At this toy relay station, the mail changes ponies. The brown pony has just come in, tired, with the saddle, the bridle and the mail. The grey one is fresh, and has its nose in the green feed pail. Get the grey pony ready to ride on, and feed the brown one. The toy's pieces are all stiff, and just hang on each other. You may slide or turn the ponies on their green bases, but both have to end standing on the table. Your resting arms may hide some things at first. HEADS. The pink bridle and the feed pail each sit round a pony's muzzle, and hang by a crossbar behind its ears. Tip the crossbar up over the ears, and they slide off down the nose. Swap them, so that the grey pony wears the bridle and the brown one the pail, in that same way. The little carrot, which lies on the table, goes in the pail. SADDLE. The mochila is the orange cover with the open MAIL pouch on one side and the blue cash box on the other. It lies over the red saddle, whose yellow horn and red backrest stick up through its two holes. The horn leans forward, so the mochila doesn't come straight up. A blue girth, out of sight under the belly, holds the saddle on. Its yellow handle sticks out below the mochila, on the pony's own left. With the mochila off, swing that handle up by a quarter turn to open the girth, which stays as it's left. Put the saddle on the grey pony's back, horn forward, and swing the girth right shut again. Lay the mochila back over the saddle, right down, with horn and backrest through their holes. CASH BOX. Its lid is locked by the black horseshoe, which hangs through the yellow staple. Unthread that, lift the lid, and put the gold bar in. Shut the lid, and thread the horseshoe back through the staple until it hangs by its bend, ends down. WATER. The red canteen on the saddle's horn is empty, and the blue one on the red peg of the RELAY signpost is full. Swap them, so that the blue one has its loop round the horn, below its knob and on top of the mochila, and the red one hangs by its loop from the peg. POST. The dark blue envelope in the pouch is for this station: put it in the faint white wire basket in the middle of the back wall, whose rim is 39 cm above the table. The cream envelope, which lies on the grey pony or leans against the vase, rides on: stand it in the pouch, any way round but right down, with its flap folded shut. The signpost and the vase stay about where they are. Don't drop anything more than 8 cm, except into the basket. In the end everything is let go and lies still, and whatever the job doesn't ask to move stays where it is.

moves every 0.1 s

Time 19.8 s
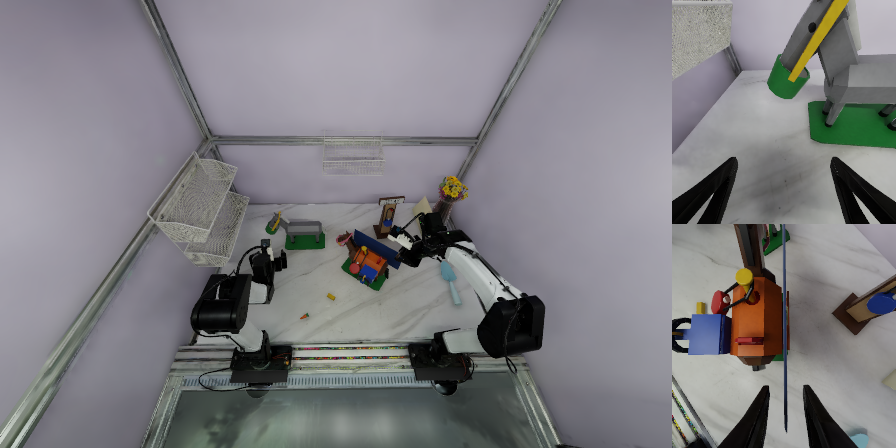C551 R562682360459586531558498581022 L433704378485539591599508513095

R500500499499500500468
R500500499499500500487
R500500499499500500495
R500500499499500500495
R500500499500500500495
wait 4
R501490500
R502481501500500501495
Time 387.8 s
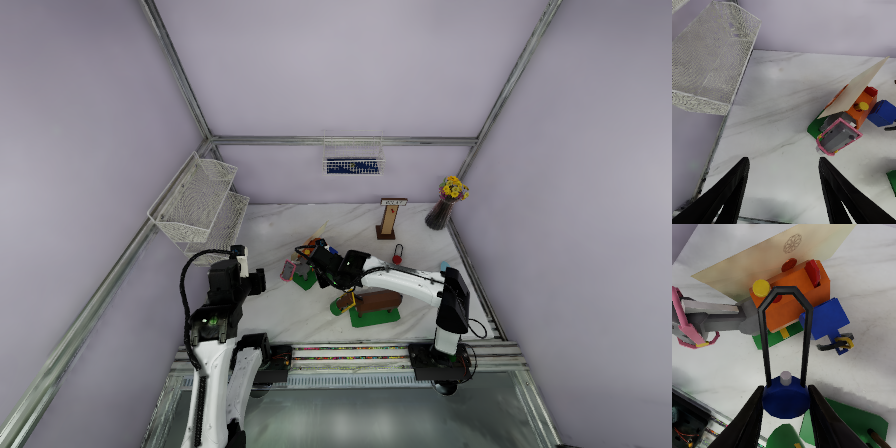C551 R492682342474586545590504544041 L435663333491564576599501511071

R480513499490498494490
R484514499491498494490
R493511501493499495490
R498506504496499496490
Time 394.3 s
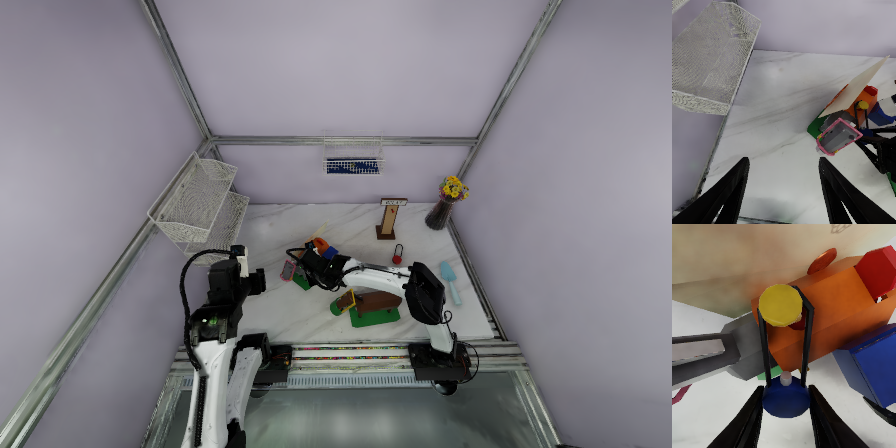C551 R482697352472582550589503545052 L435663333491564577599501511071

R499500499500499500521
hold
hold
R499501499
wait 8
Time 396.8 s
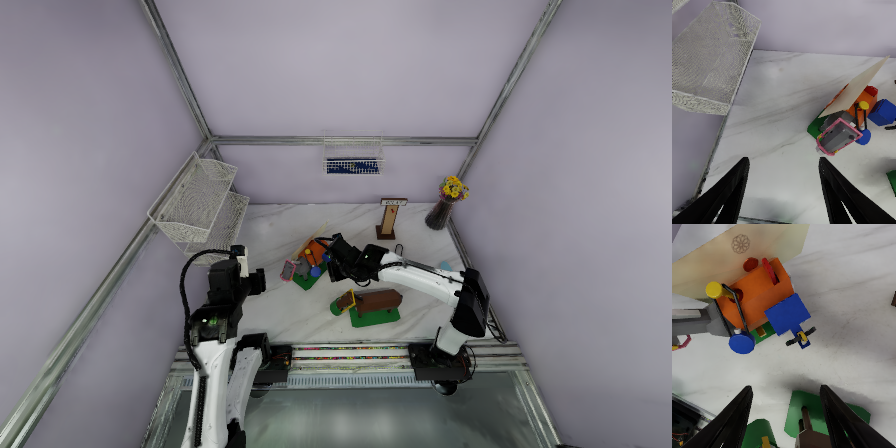C551 R506681347475586545592507538066 L435663333491564577599501511071

R542513505489509498500
R534511505491508498500
R531511506490508499500
R531514507489509499500
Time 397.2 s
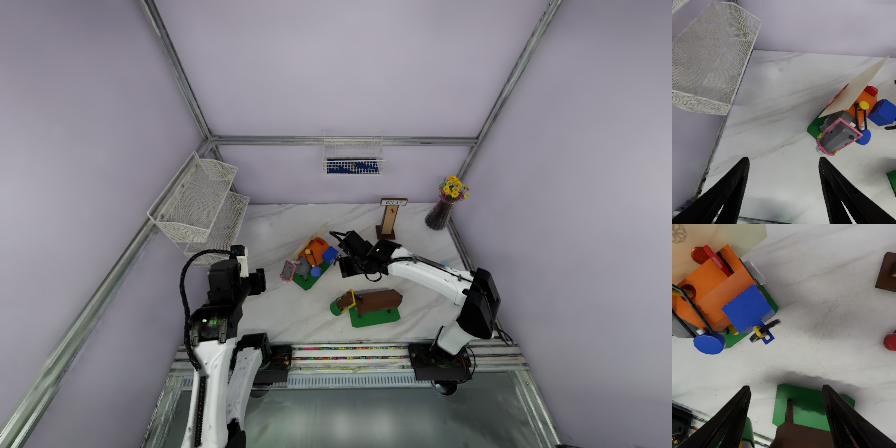C551 R518684350480590539595509529070 L435663333491564577599501511071

R537518509487510498500
R531515507490509498500
R528516507490508498500
R528519507489509498500
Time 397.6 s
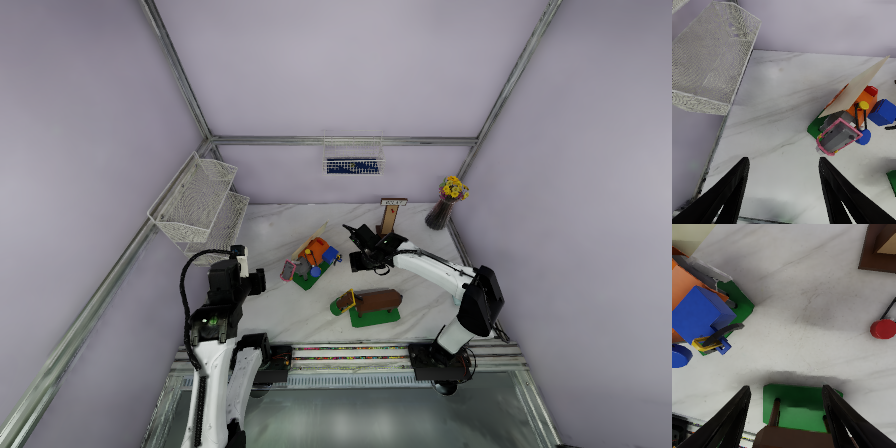C551 R529688355485593533598510517070 L435663333491564577599501511071

R533522511487511498500
R529521509489509497500
R528524510488509497500
R528526511487509497500
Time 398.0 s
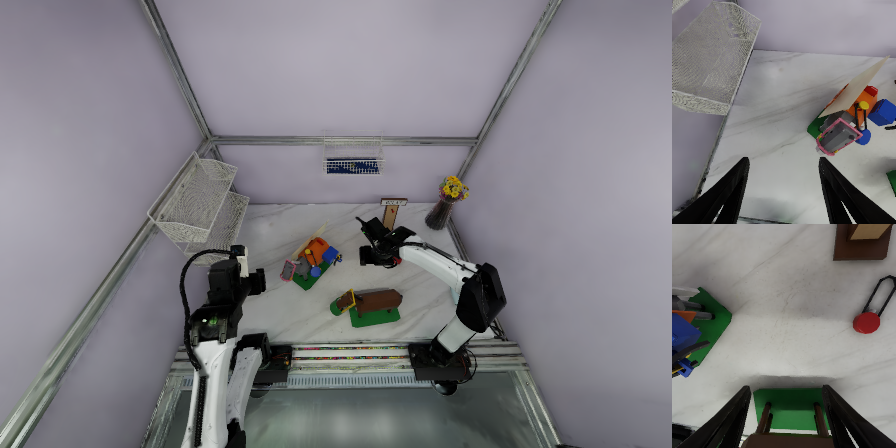C551 R538691360488595528599511505070 L435663333491564577599501511071

R532528516486511497500
R525522512488509497500
R523518513489508498500
R524515514490509498500
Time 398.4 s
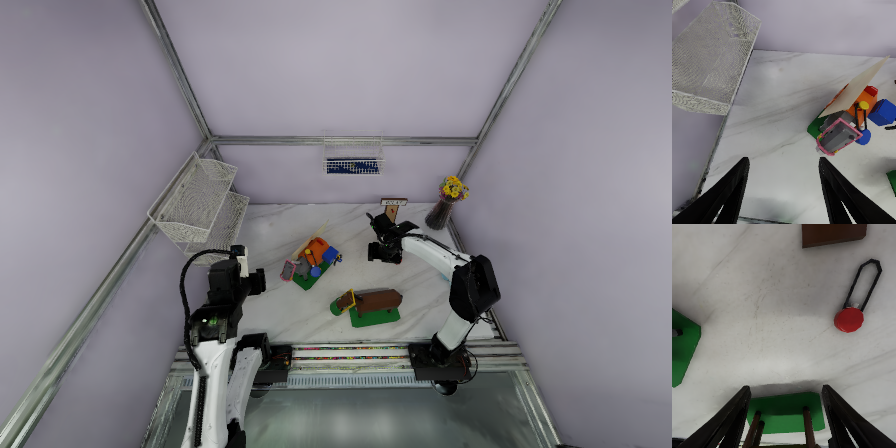C551 R548697365492598520599509492070 L435663333491564577599501511071

R530518518489511498500
R526517514490509498500
R526519512489508498500
R527518512489508498500
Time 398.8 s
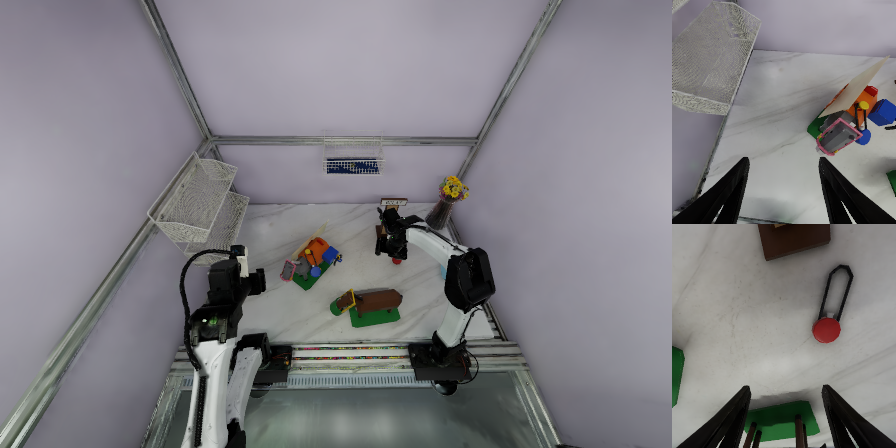C551 R557700371495599514598507480070 L435663333491564577599501511071

R529518515488509498500
R528517512489508498500
R522518507490506498500
R516518501491504498500
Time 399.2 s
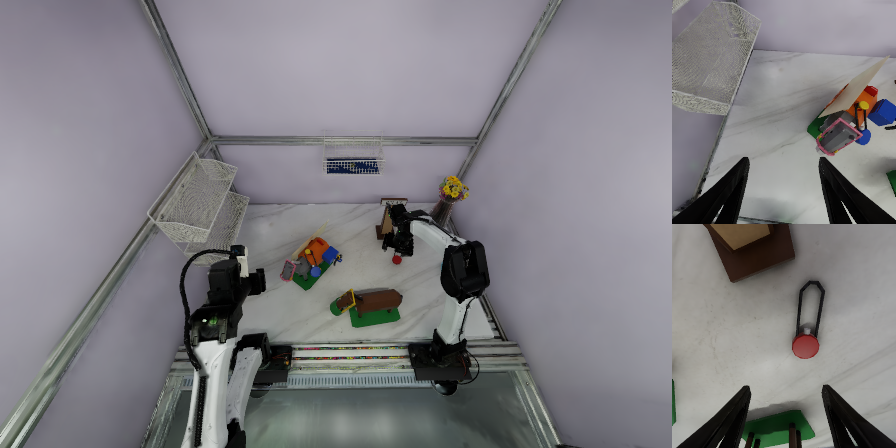C551 R566704376498600509596505471070 L435663333491564577599501511071

R513519501492503499500
R512518502493503499500
R511516502494503499500
R509514503495502499500
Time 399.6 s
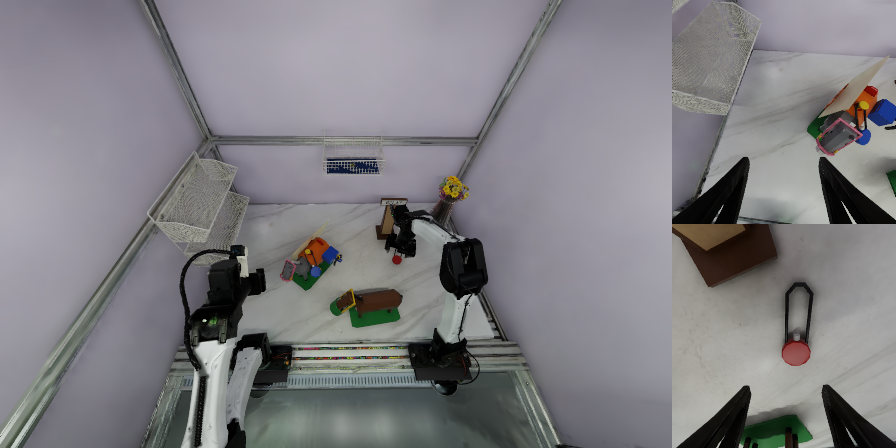C551 R570707377499600506595503468070 L435663333491564577599501511071

R507513503495502499500
R507513504495502499500
R507514504495502499500
R507513503495502499500
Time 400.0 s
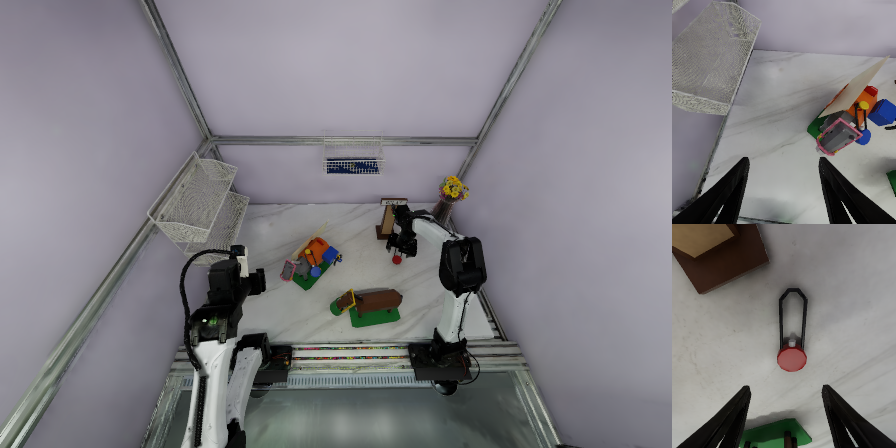C551 R572708378499600505594503466070 L435663333491564577599501511071

R505512501496501499500
R503510501496500499500
R502509500496500499500
R502509500496500499500
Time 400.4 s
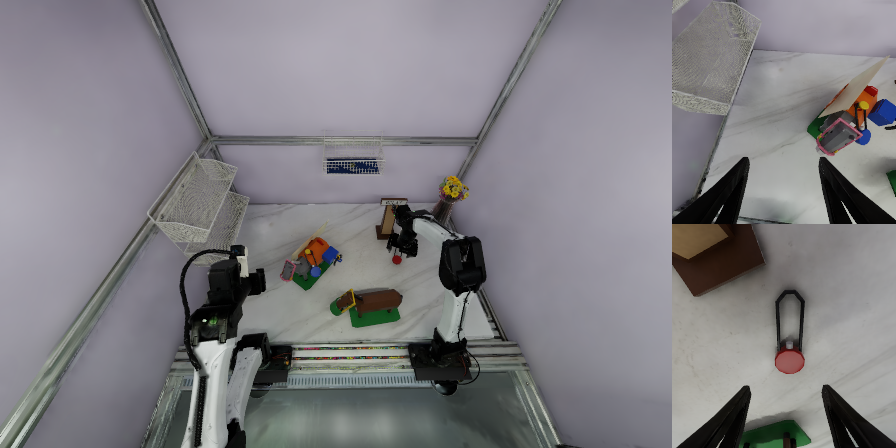C551 R572709378499600505594502466070 L435663333491564577599501511071

R501509500496500499500
R501509500496501499500
R502508499496501499500
R502505497497501500500
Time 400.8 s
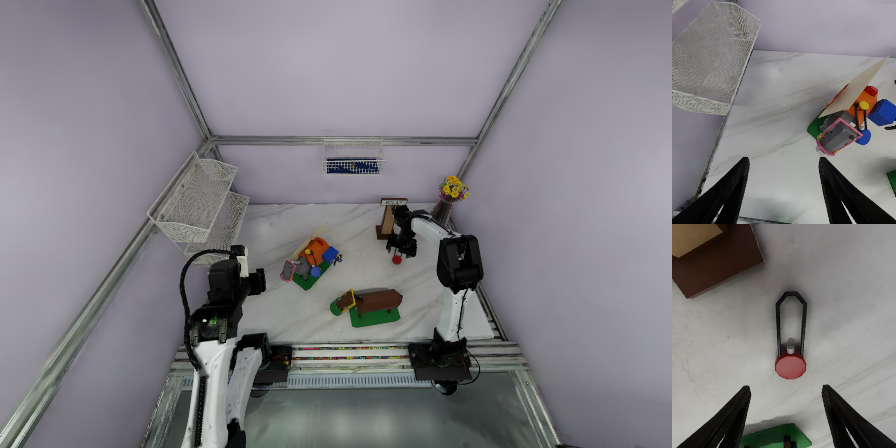C551 R572711379500600502594501466070 L435663333491564577599501511071

R502501497
R501499498
hold
hold
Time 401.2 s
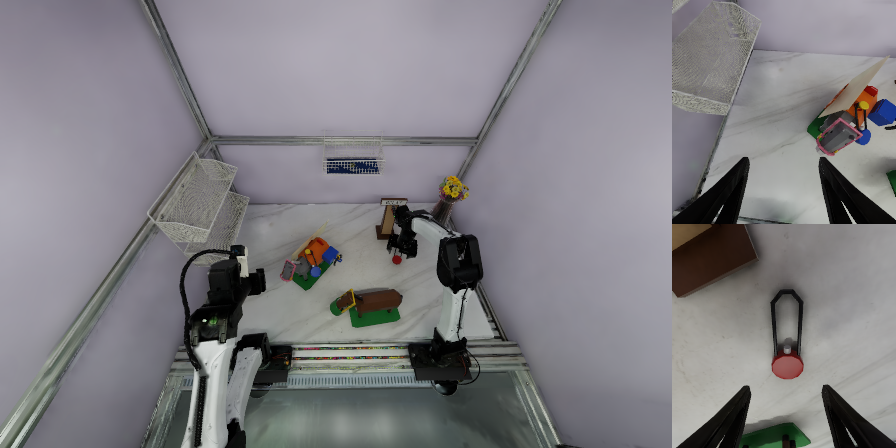C551 R573711378500600501594501465070 L435663333491564577599501511071

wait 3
R501509498500500499500
R503517497
R503518496
R503522497
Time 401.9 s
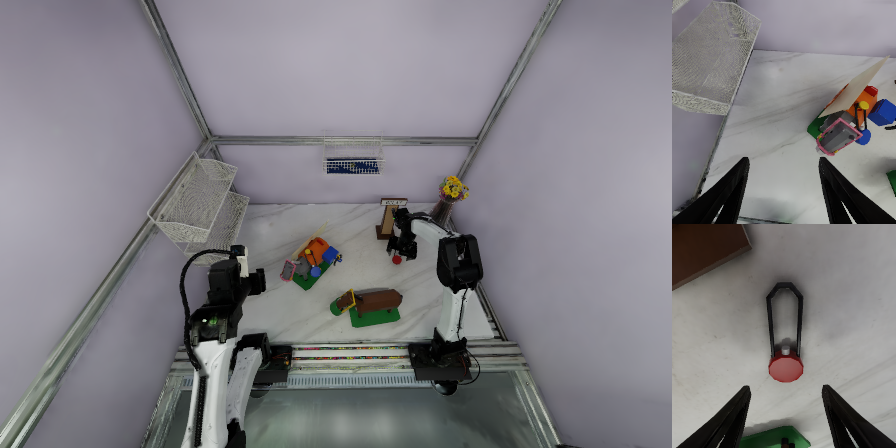C551 R573714377500600500594500465070 L435663333491564577599501511071

R503521501
R503522502
R503522501
R503520501
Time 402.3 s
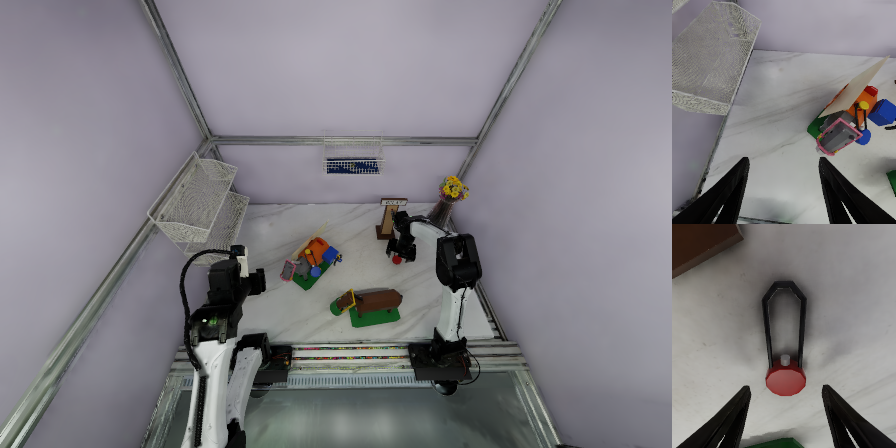C551 R573718377500600501594501465070 L435663333491564577599501511071

R503518501
R503517501
R502512502
R501507504501499499500
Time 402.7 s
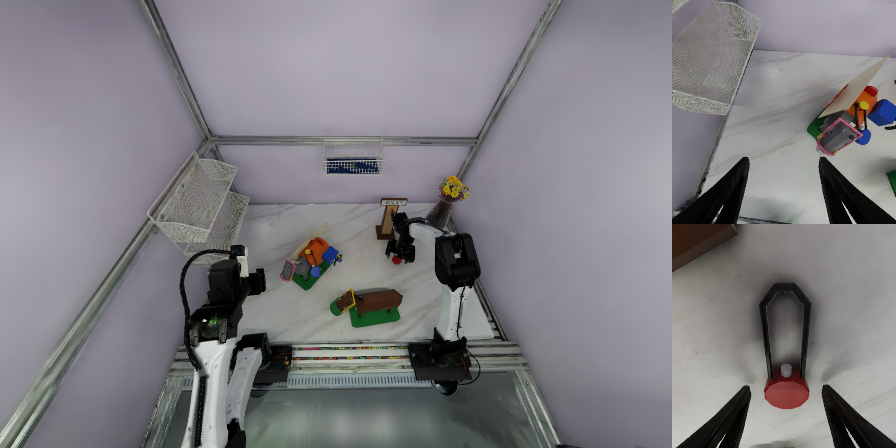C551 R573721378500600501594501465070 L435663333491564577599501511071

R501505504
R501504504
R501504504
R501504504
R501504504
R501504504
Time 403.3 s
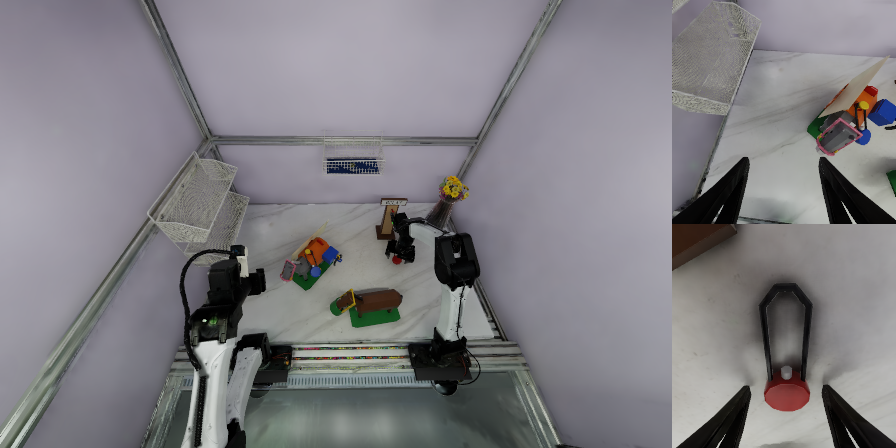C551 R573721378499600501594501465070 L435663333491564577599501511071

R501503503
R501502502
hold
hold
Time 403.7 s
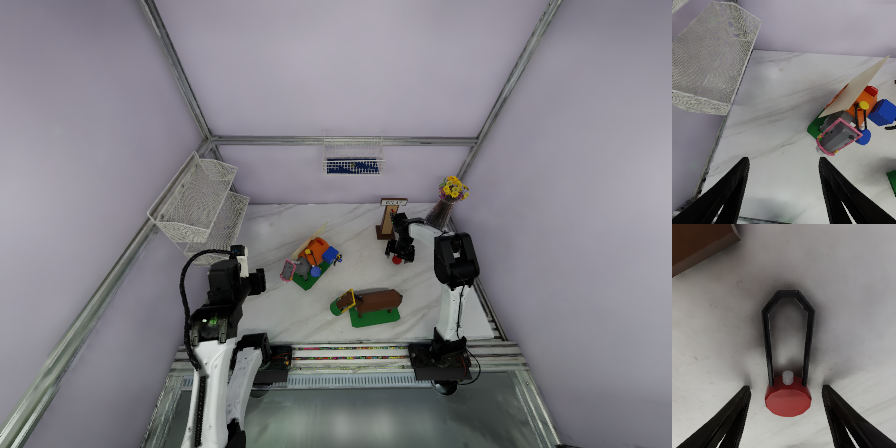C551 R573722379500600502594501466070 L435663333491564577599501511071

hold
R500501499500500500460
R500501499500500500460
R500501499500500500460
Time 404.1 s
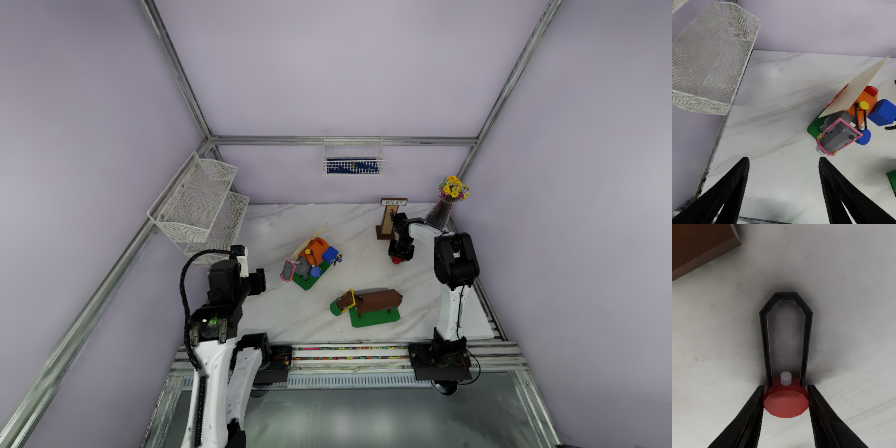C551 R573722379500600503594501466041 L435663333491564577599501511071

R500501498500500500460
R500501498499500500460
R500501497499500500460
R500501497
R500501497
R500500497
R500501497
R500501498
R500501497
R500500497
R500500498
R500501498
R501500498
R500501498
R500500498
R500500498
R501501498
R501500498
R500500498
R500501498
R500500498
R500500498
R500501498
R500500498
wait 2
R499489501501500501490
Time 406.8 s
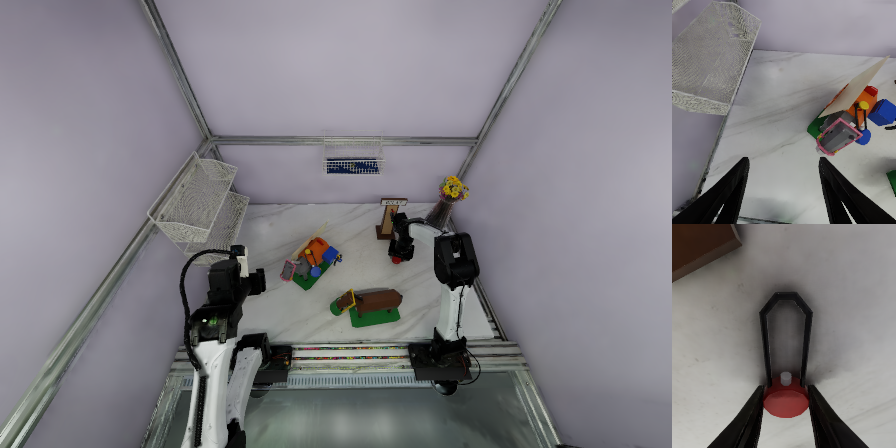C551 R574722379500600503594501466041 L435663333491564577599501511071

R498478503502500501490
R497472504
R496465509505500501490
R494463516510499501490
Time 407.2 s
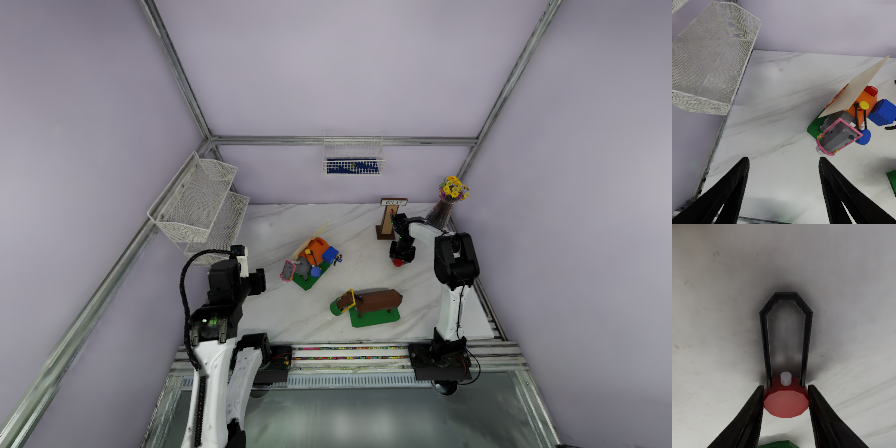C551 R574720375502600496594497466041 L435663333491564577599501511071

R493463519514499501490
R494466521521498499490
R494469523526497497490
R496474525531496496490
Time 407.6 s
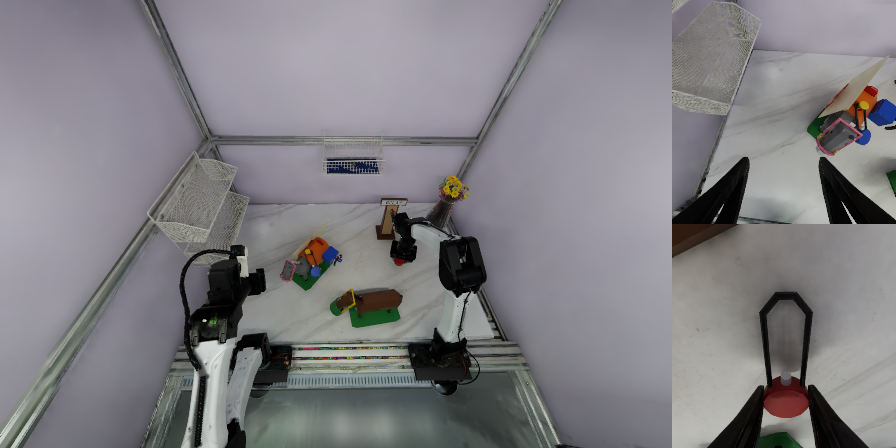C551 R574716373504600504595497468041 L435663333491564577599501511071

R497474532536496496490
R500472538540496497490
R501468542542495498490
R503463546543495499490
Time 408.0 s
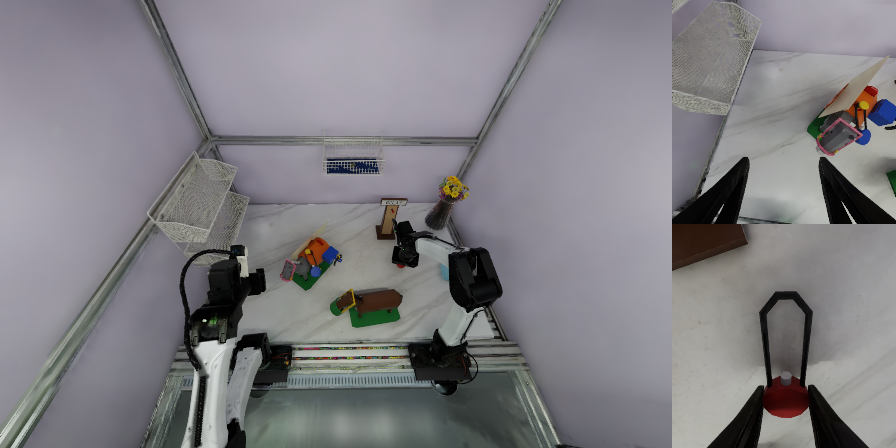C551 R576716372508597525596499473041 L435663333491564577599501511071

R504459548544495500490
R503455548544494501490
R502451548545493502490
R501446550545493502490
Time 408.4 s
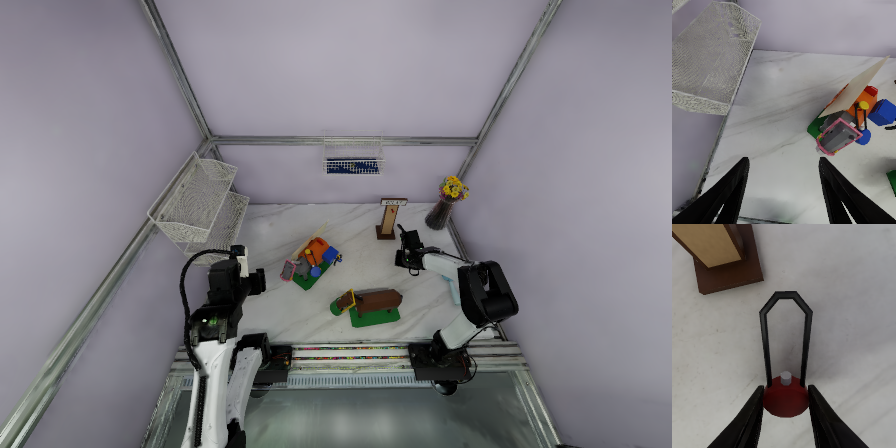C551 R578714374506587549598504481041 L435663333491564577599501511071

R500442551546493502490
R493441552546492501490
R489442551545492501490
R485440552546493500490
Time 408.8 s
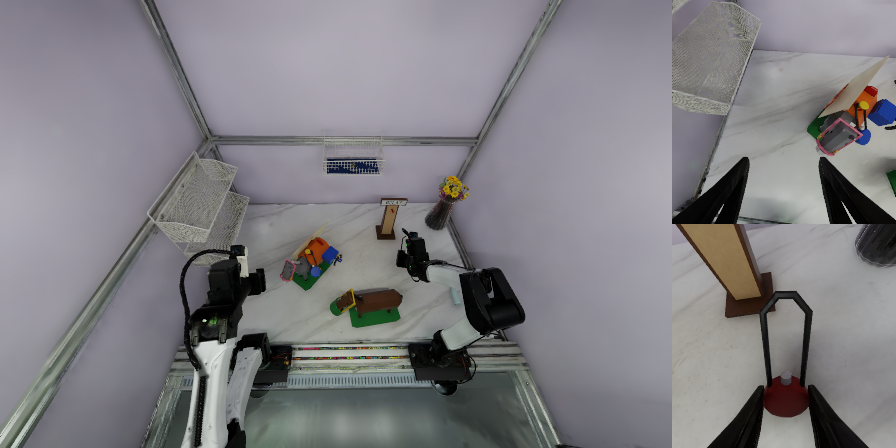C551 R579711379502572569599507490041 L435663333491564577599501511071

R486442547539496501490
R485443546539497501490
R481446545539497500490
R477448545542497499490
